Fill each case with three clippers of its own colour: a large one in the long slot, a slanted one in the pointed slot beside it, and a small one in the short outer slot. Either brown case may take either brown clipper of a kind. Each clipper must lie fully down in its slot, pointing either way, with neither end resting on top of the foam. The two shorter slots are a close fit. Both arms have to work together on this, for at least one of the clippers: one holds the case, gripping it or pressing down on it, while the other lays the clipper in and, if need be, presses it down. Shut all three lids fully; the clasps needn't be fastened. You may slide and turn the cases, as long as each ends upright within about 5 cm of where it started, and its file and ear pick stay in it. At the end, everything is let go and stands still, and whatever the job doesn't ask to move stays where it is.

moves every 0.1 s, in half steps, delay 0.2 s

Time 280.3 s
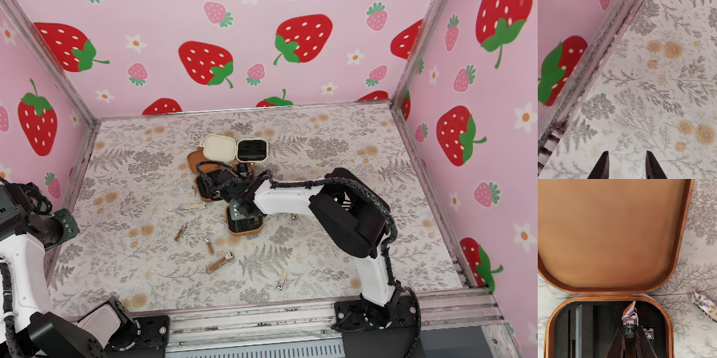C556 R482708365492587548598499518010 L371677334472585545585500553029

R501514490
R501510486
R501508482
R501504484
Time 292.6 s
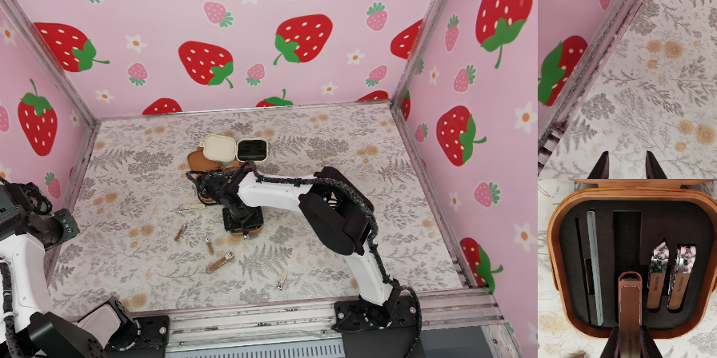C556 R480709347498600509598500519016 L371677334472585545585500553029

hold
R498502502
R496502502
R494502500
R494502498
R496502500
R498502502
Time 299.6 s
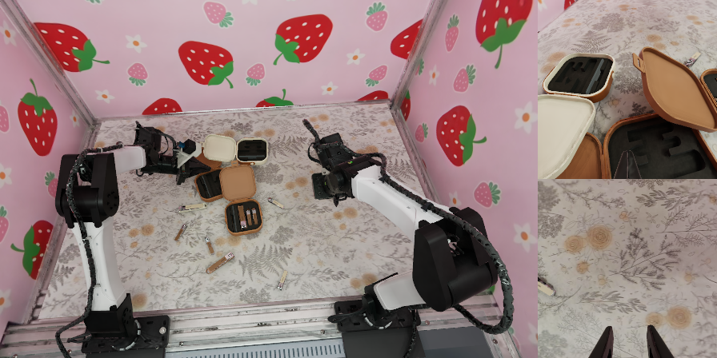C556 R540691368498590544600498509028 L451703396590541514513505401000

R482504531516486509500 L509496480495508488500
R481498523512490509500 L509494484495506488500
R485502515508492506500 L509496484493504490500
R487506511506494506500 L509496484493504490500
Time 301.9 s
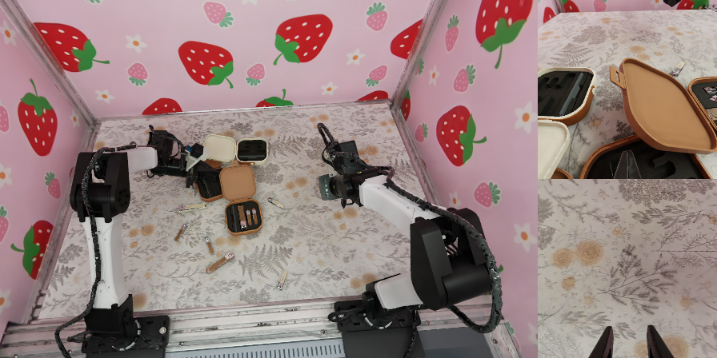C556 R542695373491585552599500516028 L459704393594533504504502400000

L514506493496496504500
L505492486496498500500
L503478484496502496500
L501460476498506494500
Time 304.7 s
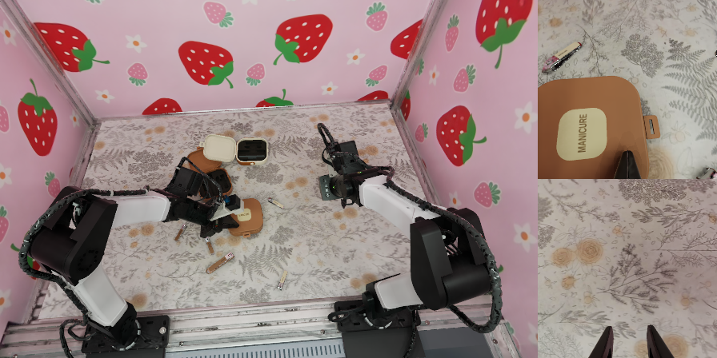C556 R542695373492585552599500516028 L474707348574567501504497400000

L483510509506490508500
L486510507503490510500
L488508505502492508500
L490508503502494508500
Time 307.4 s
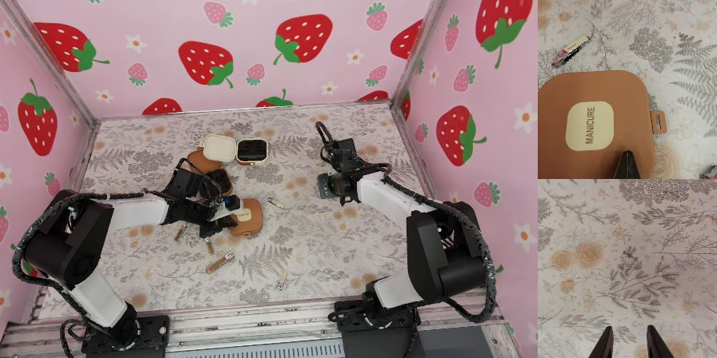C556 R542696374492586551599500516028 L473707349572569507508501400000

R381486620506448502495 L438404535502450500507
R383496614502446502494 L417404549504420498512
R386502610500444500500 L401422551500400498506
R388506608498446500500 L395448542494390498515
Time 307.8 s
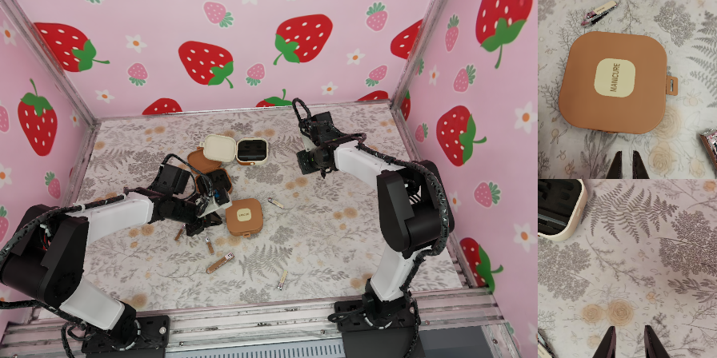C556 R527693394482584551594500533024 L462703350560578515524500403009

R390512604498448500500 L397462542494386498510
R394526606500456500500 L422462540498402492511
R398540608502464502500 L440458541503418486506
R417554580500472500500 L437464547503418484500
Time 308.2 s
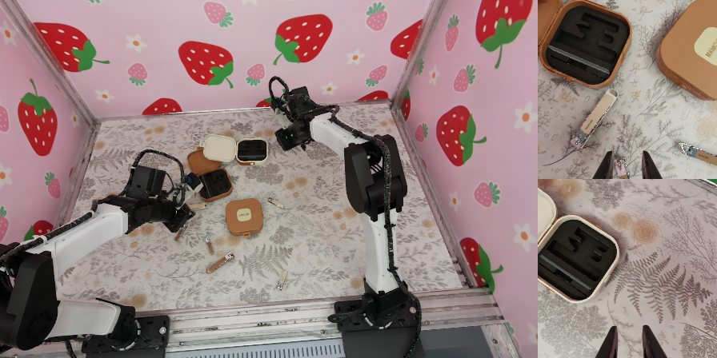C556 R510694416470583547584500555021 L442698355535584541571504430024

R437560547496476500500 L425470552503412484500
R465552508492484498500 L437470553505426482500
R478532495494488500500 L457472554509442482500
R487516487496492500500 L491468548513470481500
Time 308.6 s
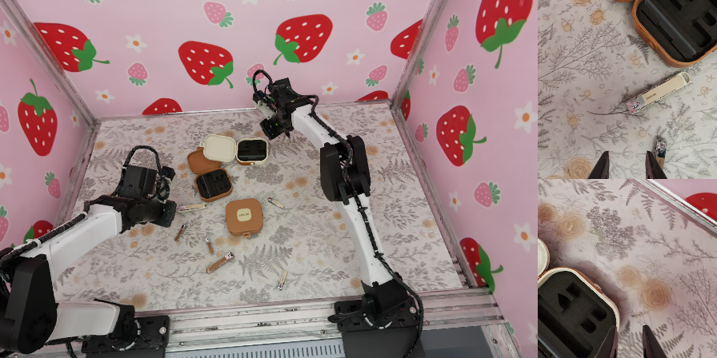C556 R496702435462581545575498566021 L424699358506588547597507475029

R486504491498492502500 L516464543515488481500
R486504493498494502500 L528460542517498481500
R486504493498494502500 L534458542519504481500
R486504493 L536460540519506481500
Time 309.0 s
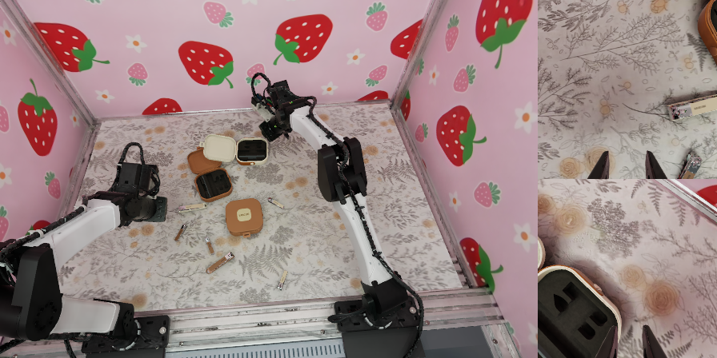C556 R495704434462582542574499568021 L416700359495589545600508496029

R486504495 L536460540517506479500
R488504495 L536464536517508481500
R490504495 L532472528513508483500
R494504498 L525486513509506488500
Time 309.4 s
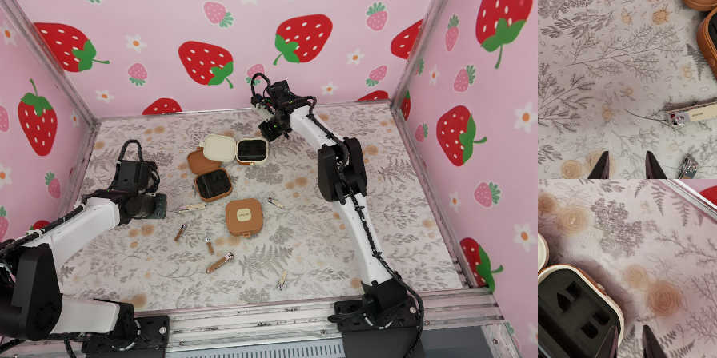C556 R495704434461582542573500568021 L417698362495588548600506498029

R498504498 L516492505504504492500
L508494502
L504496500
hold
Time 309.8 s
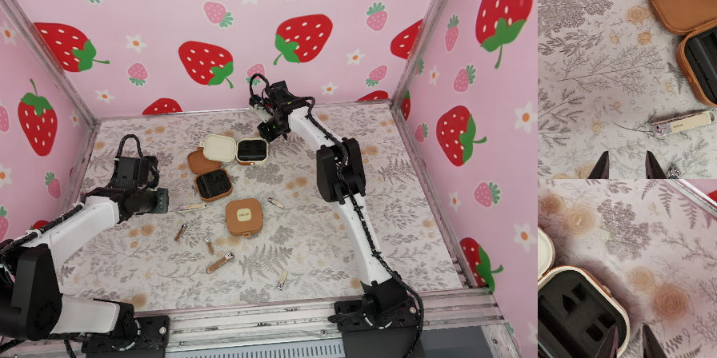C556 R493705434460582541572500570021 L420696365501586552600501496029

hold
hold
hold
hold
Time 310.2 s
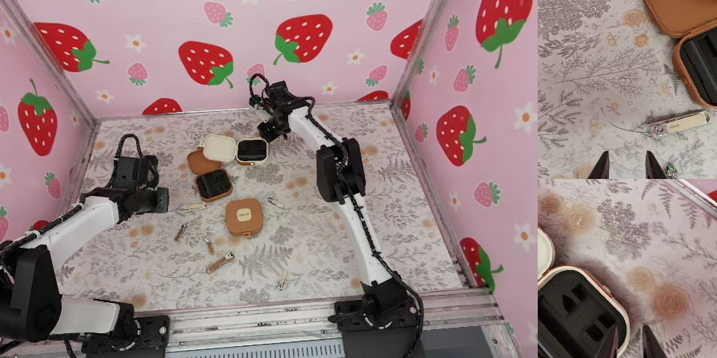C556 R493705434460582541572500570021 L420695365502585552600500496029

hold
R500508502502500500500
R498516504504498500500
R498522502
R498520502504498500500
R498512504
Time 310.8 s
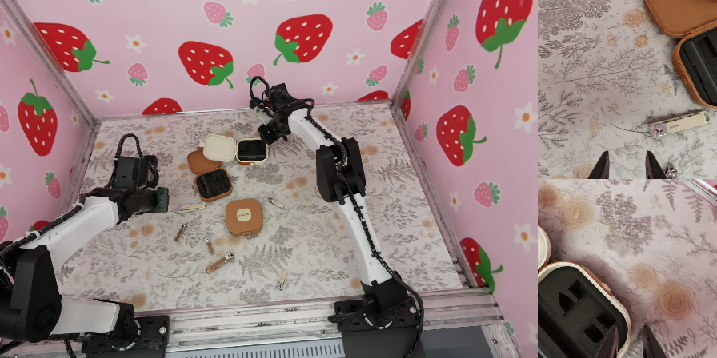C556 R494708433461583540572501570021 L420695365502585552600500496029

R496500508506500502500
R496494508506500502500
R498496506
R498496504
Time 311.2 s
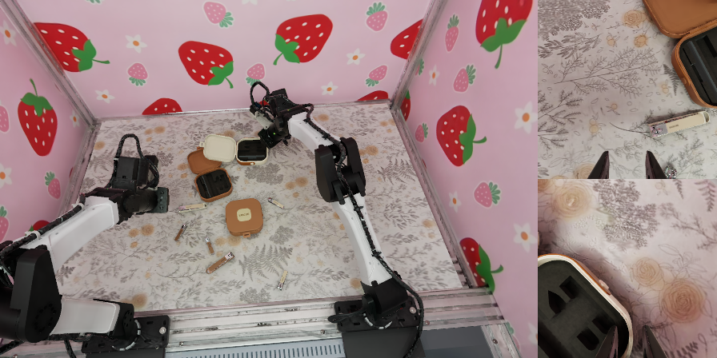C556 R494711433461583539571500570021 L420695365502585552600500496029

R498496502
R498496502
R498496502
R500496502
hold
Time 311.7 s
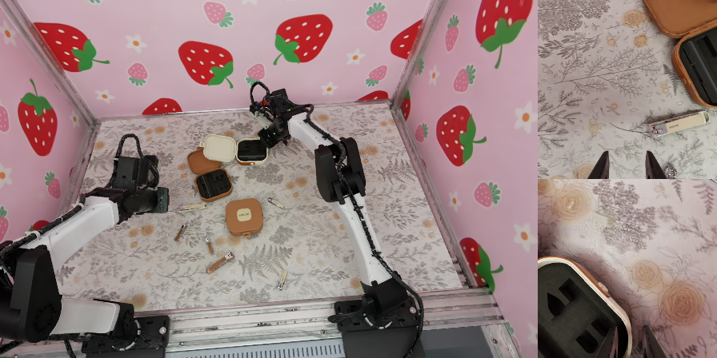C556 R494711433460582540571500570021 L420695365502585552600500496029

hold
R500496500500500500495
R500496500500500500495
R500496500500500500492
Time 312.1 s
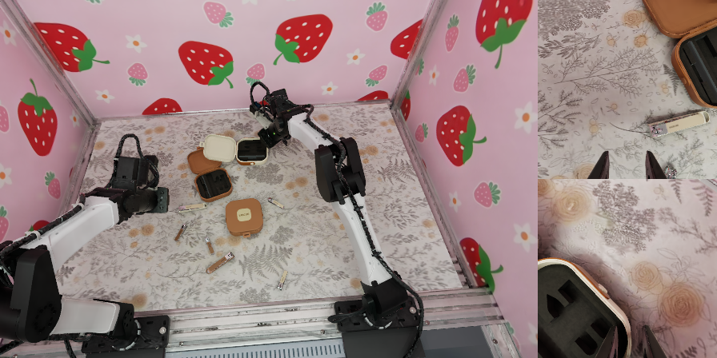C556 R493711433460582541571500570021 L420695365502585552600500496029

R500496500500500500493
R500496500500500500494
R500496500500500500495
R506488506504510500495
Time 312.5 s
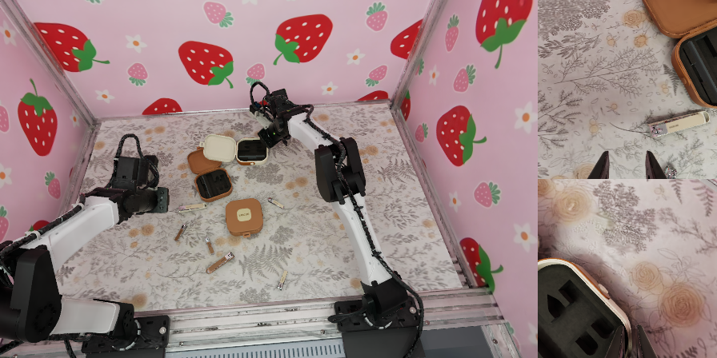C556 R493711433460582540571500570010 L420695365502585552600500496029

R509478513508520502495
R518476509508534502495
R522474505508546502500
R524478493506556502506
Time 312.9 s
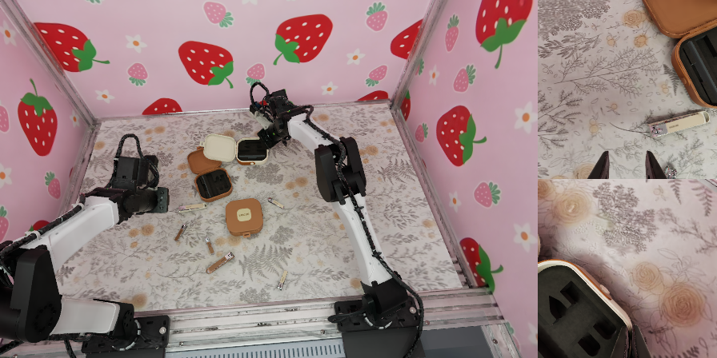C556 R494711433461582542573500568005 L420695365502585552600500496029

R525484483504564502500
R524488473502568502500
R524492467502568502500
R524494465500568502500
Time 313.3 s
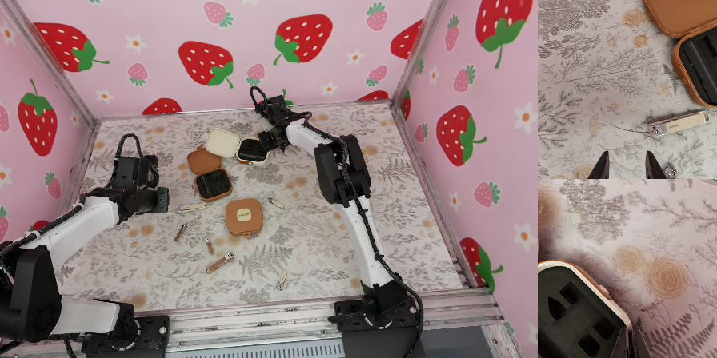C556 R497711430473582551587499549005 L420695365502585552600500496029

R526496463500568502500
R512500459498558504500
R503502452496546502500
R503502454496542502500
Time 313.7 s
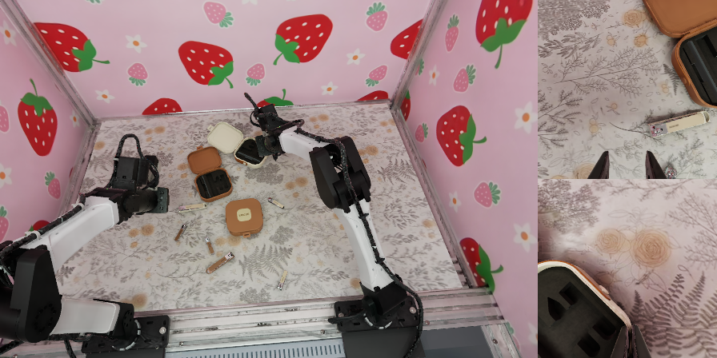C556 R498711425488581557598499522005 L420695365502585552600500496029

R504502456496544502500
R510502463494538502500
R512502467494532500500
R514502473494522500500
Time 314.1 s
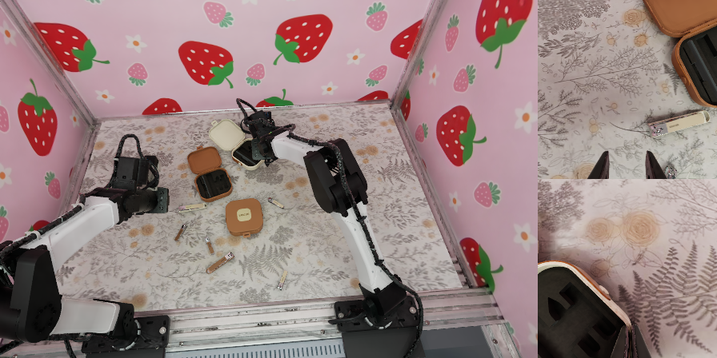C556 R497711420499581559600500503005 L420695365502585552600500496029

R511502477494514498500
R511502481494508498500
R511502483492506498500
R509502482492506498500
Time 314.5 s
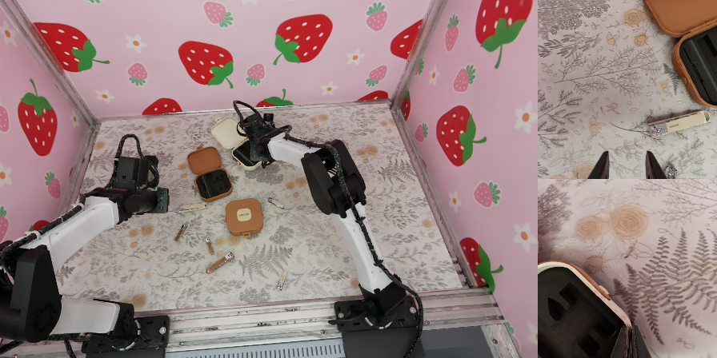C556 R497711419503581559600501494005 L420695365502585552600500496029

R509502482492504498500
R507500484494504498500
R507500488
R504500492
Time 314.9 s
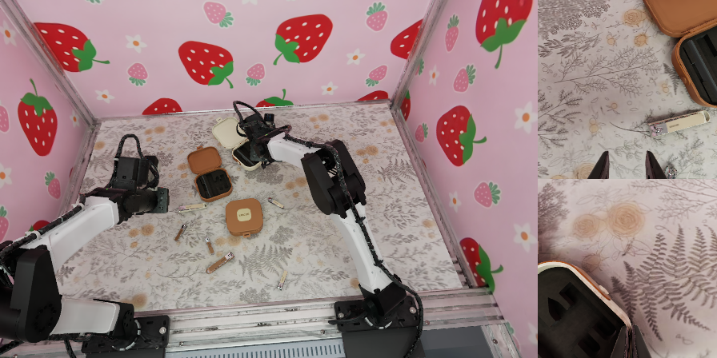C556 R497711418504581558600501492005 L420695365502585552600500496029

R504500498
hold
hold
hold
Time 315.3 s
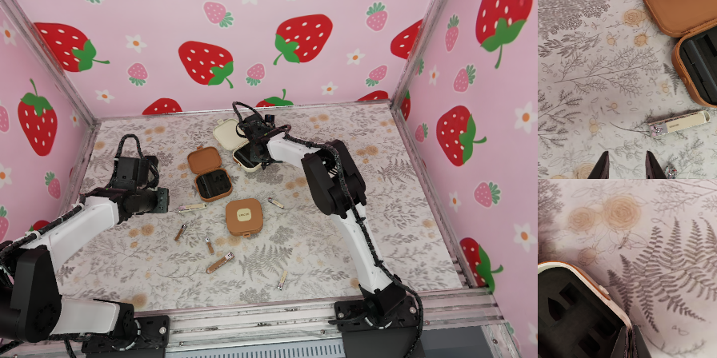C556 R498711417505582557600500490005 L420695365502585552600500496029

R502500502500500500515 L514510473488514501500
R502500502500500500515 L529518446478526501500
R500500500500498500510 L548530425470542504500
R496500502 L563536417466552506500
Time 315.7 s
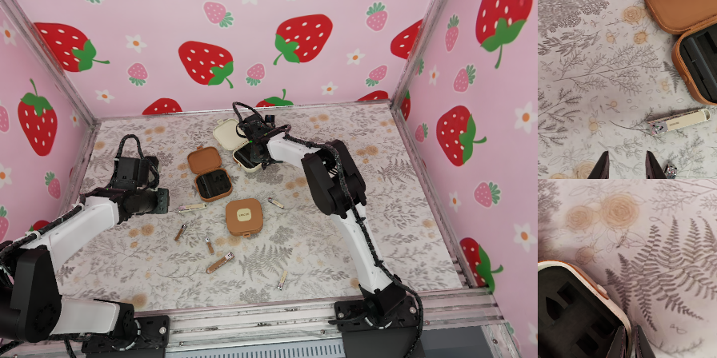C556 R499711416506582556599499490014 L421696363503586550600500494029

R494496500500498500500 L556550425466552506500
R496490500 L544562434470546506500
R496470502 L523560455476530505500
R494450502502500502500 L512548473484518503500
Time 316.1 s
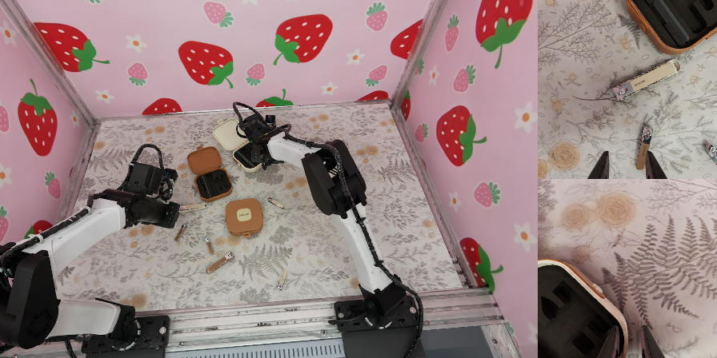C556 R499711416507583556599498490019 L429700353510593536596501472029

R481426483506500504500 L509524490494510500500
R470400466514500509500 L508510498498506498500
R462386426517492513500 L508506502498506498500
R464388394517486513500 L508504502
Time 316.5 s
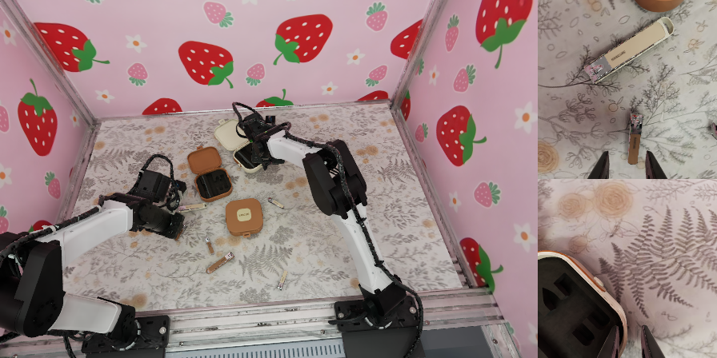C556 R499711414508585553599497490019 L430707348510596528593501464029

R495412378515480511508 L508504502
R519432383513474511508 L506504502
R562458397510470509507 L506504502
R583470414508466506500 L504500504
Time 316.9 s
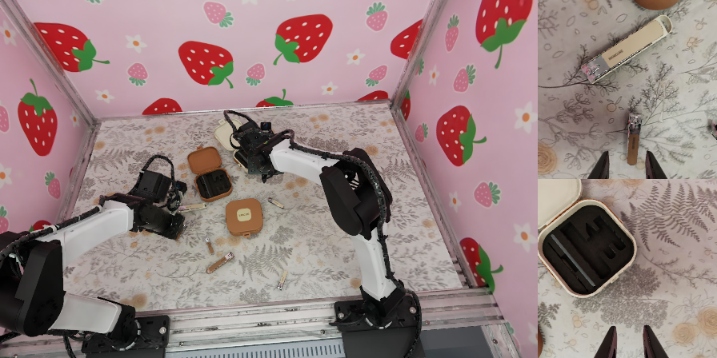C556 R496698395501584554600499499022 L431707348510596527593501463029

R615478446508478504500 L504498504
R640484472510490503500 L502496504
R642488496510494501500 L502496504
R636494508510488499500 L500496504
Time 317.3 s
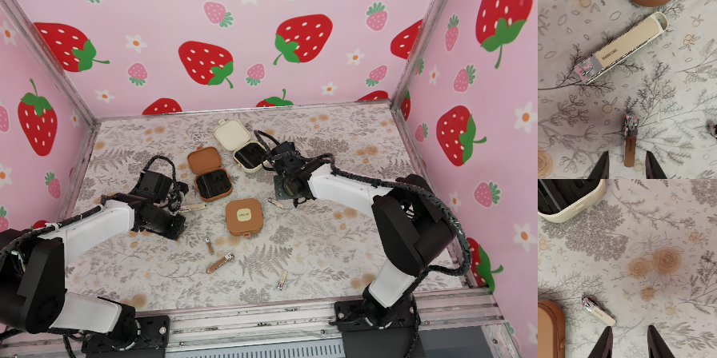C556 R516696372494587549599500511029 L431708348511596526592500461029

R597490521510484501500 L500498504
R565488526512482501500 L500498504
R523482527514482501500
R499482526514484501500
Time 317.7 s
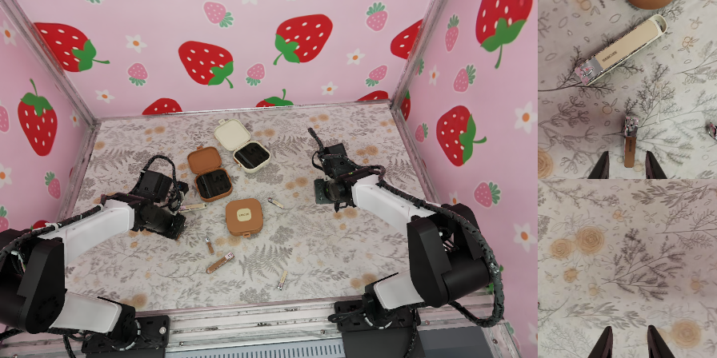C556 R541697369496588547600500508029 L431708348512596526592499461029

R491480526514490501500
R492480528514494501500
R494480528514496501500
R494480528514498503500
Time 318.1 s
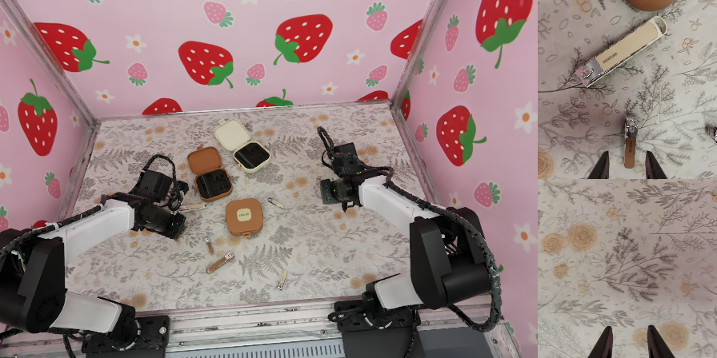C556 R543697369494588547599500514029 L431708348512596527592500461029

R497482524512498503500
R497484520510498501500
R497488512506500500500
R498492508
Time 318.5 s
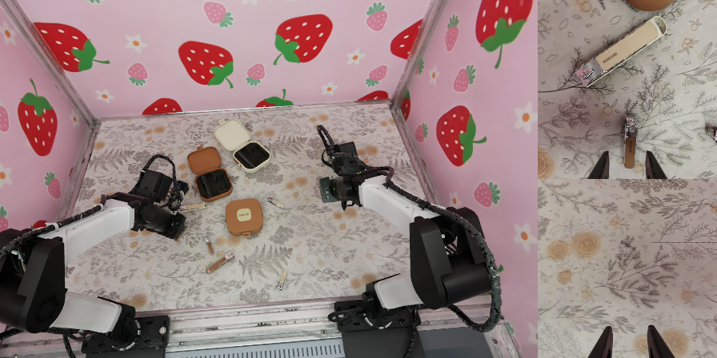C556 R542696371492586550599500516029 L431708348512596527592500461029

R500494506
R502494504
R502494504
R500496502
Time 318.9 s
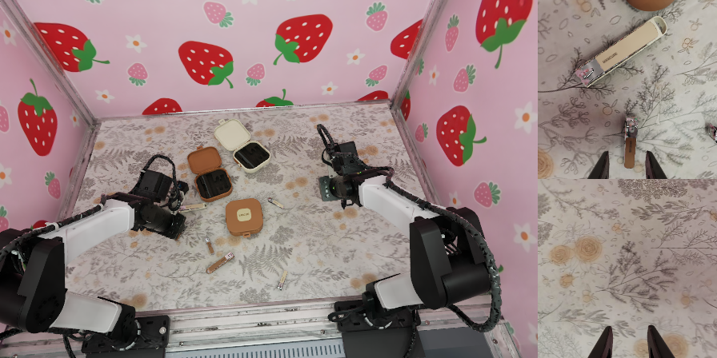C556 R542696372492585551599500516029 L431708348512596527592500461029

hold
hold
hold
L504508504502504500500
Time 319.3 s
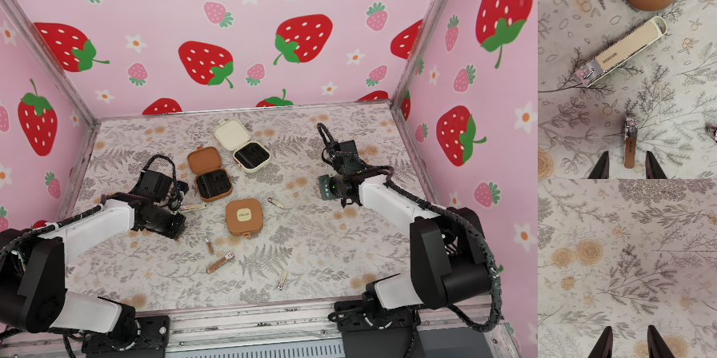C556 R542695373492585552599500516029 L431708348512596527592500461029

L508516508504508498500
L506526504502508500500
L502532494498506500500
L501532486496506500500
L501530484496504500500
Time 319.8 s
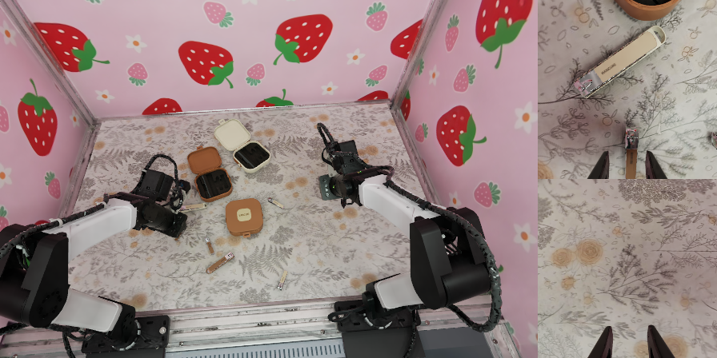C556 R542695373492585552599500516029 L432709350512595528591500459029

L501524486
L499520488
L499516486
L499514486
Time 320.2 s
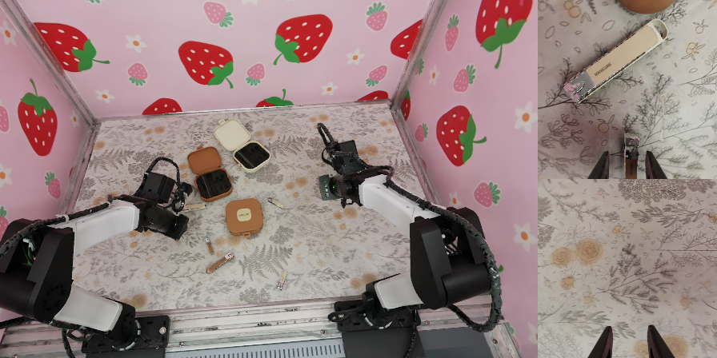C556 R542695373492585552599500516029 L432712350513595528591500458029

L499514484
L499514482
L497514482494502502500
L499510484
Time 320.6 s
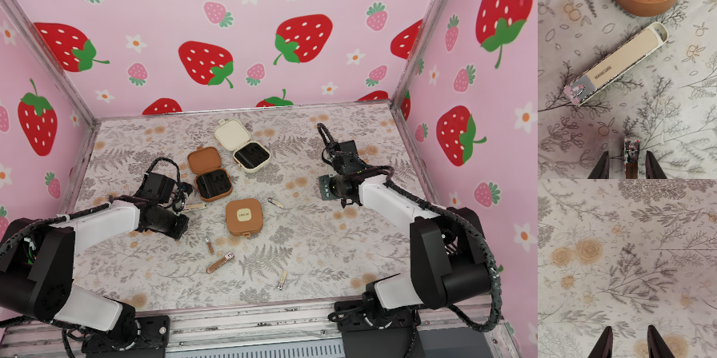C556 R542695373492585552599500516029 L432712351513595529591500458029

L500506492
L500504492
L500504494
L500502496
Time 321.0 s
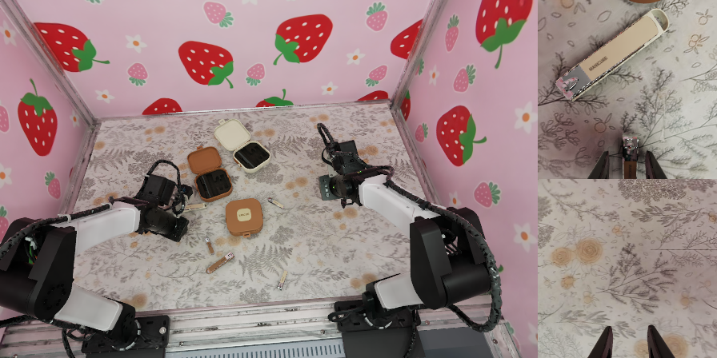C556 R542695373492585552599500516029 L432713349513595527590500457029

hold
hold
hold
hold
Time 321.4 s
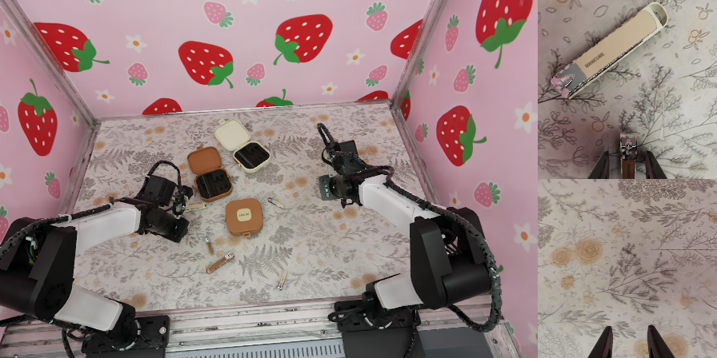C556 R542695373492585552599500516029 L432714349513596526590500457029

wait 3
L500498500500500500495
L500500500500500498495
L500500500500500498492
L500500502500500500492
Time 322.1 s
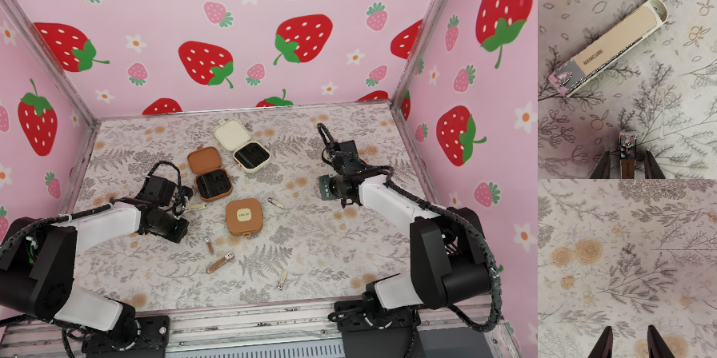C556 R542695373492585552599500516029 L432714348512596526590500457026

L498498502502498500492
L498498502502498500492
L498496498500498500493
L496494494498498500494
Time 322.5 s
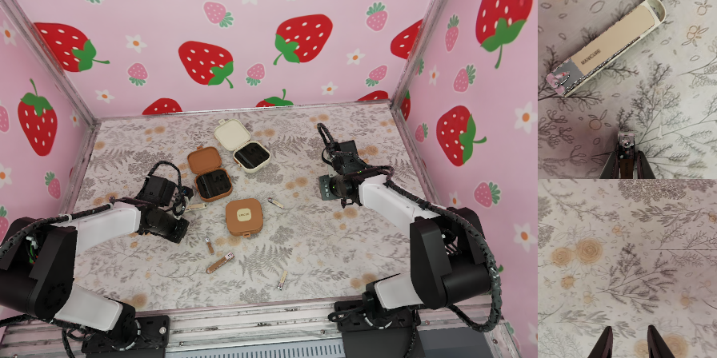C556 R542695373492585552599500516029 L432714348513596525590499457015

L495480490496498502495
L493468486492496504495
L496436494494490504495
L497410510498482502506
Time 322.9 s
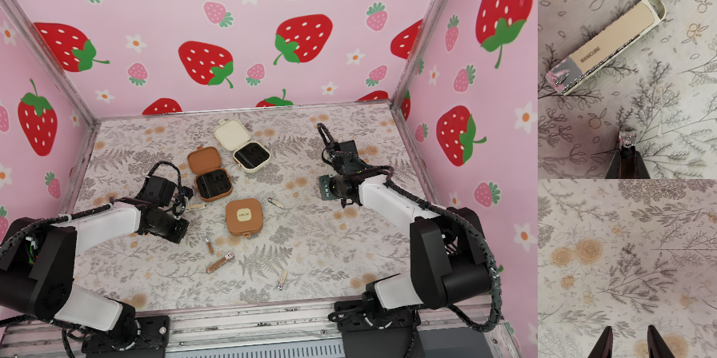C556 R542695373492585552599500516029 L432714347512596524590499457011

L511380549510466501500
L520364577518450499500
L534378606522434497500
L539402622522420497500
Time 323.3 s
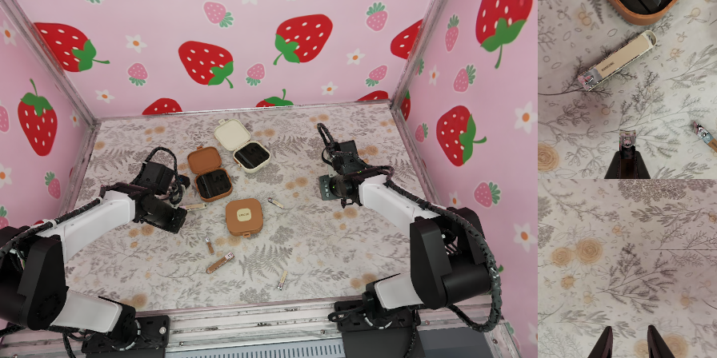C556 R542695373492585552599500516029 L434700351512596526593499464011

L547450631518414499500
L551478635520412501500
L555510633522418501500
L557530633522424501500
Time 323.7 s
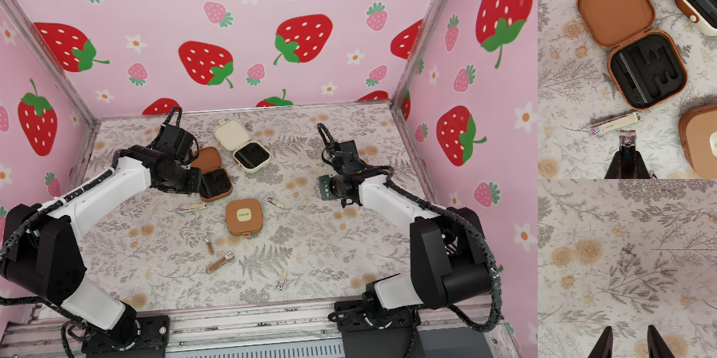C556 R542695373492585552599500516029 L444686372503592539600499494011

L546564607516440503500
L537590584512454505500
L515586549510466505500
L506570538512476503500
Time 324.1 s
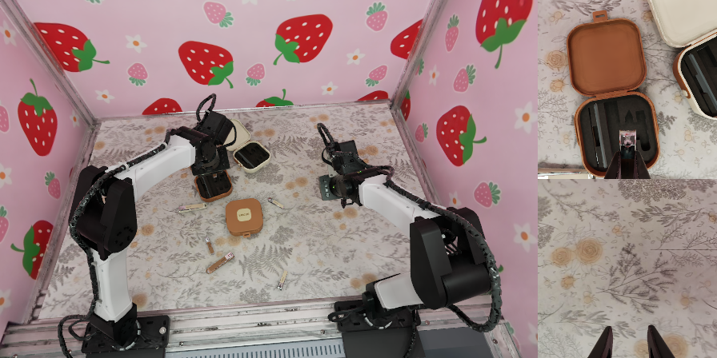C556 R542695373492585552599500516029 L456695391490590543597500524011

L500532530514482501500
L499510526514488501500
L495502518512490503500
L493504514508492504500
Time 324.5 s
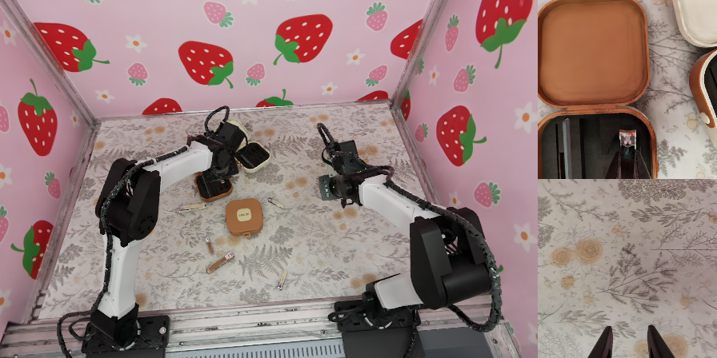C556 R542695373492585552599500516029 L458707395485590541594500533011

L493504510506494504500
L492506506506494504500
L492504506506494504500
L492504506504494504500
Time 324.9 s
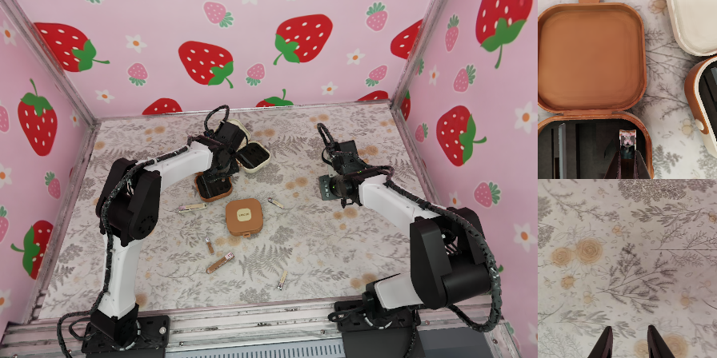C556 R542695373492585552599500516029 L458707396486589543594499534011

L494502504504496504500
L496502504
hold
hold
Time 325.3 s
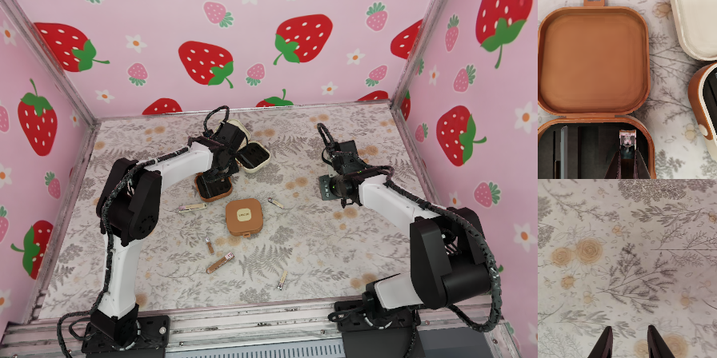C556 R542695373492585552599500516029 L457707397484588544593499536011

hold
L500504498
hold
hold
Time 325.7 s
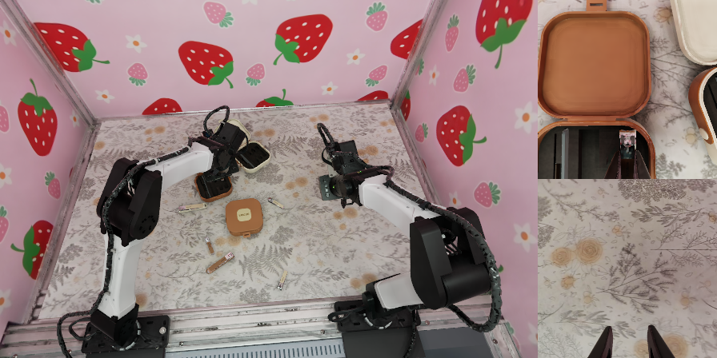C556 R542695373492585552599500516029 L457707397483587545593500536011

L502506496
L504510496500498500500
L504514496
L502516498
L500514500
L500510500
L502504500
